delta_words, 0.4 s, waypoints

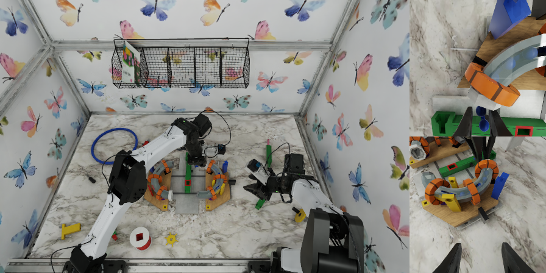R 171 776 405, -67 63 39, 50 0 86, 51. L -11 811 517, 26 96 3, 0 3 -100, 21. Camera 883, 0 78 63, 100 0 0

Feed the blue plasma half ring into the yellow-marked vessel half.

R right 0 tipaway 0 open 1 L left 8 up 29 near 2 ccw 1 open 13
